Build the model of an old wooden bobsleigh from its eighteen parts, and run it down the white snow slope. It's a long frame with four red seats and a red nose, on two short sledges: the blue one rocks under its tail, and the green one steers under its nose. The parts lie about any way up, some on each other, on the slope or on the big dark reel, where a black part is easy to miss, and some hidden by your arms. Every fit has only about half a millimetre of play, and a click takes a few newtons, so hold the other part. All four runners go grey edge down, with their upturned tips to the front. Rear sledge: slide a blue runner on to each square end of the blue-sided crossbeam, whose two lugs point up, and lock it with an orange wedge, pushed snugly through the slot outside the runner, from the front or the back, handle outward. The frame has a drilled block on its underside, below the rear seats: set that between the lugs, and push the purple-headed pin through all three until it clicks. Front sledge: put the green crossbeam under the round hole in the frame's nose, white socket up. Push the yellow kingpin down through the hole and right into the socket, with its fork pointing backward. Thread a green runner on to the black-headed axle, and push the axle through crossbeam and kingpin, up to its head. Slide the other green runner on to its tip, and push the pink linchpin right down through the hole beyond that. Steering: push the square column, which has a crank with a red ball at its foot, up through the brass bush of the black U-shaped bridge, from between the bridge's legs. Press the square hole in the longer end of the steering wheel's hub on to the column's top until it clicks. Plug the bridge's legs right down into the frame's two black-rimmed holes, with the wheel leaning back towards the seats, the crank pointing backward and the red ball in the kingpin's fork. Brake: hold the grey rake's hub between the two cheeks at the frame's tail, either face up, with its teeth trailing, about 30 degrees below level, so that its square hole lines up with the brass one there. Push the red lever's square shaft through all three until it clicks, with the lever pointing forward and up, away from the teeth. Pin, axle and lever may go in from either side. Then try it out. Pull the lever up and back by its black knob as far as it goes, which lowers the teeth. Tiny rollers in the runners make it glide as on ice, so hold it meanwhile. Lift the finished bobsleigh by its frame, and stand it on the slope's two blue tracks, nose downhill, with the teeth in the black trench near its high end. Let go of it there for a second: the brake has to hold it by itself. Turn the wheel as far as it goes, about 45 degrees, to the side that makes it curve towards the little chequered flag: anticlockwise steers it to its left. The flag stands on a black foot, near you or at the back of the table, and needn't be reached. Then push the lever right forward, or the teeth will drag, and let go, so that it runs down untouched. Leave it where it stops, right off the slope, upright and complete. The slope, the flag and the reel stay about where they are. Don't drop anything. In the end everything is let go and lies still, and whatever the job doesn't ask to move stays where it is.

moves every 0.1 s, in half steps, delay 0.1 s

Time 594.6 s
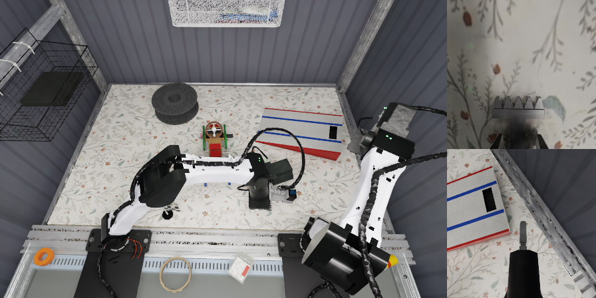C556 R604652354535577554583501445013 L530705329518598497492499400028

hold
hold
L500500502500500500472
L500500502500500500472
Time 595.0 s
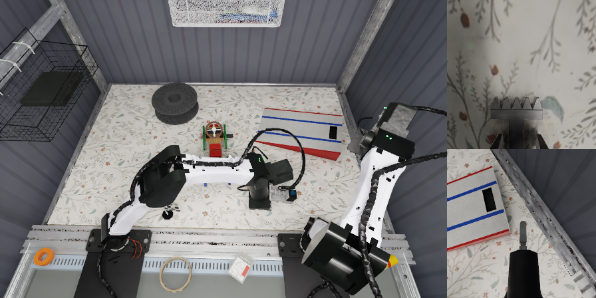C556 R604652354535577554583501445013 L530705329518598497491499400019

L500500502500500500489
L500500502500500500489
L500500502500500500489
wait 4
L500484500
L498470500
R490508506496494502490 L494462506502502502490
R481514513492486504490 L491456512504504502490
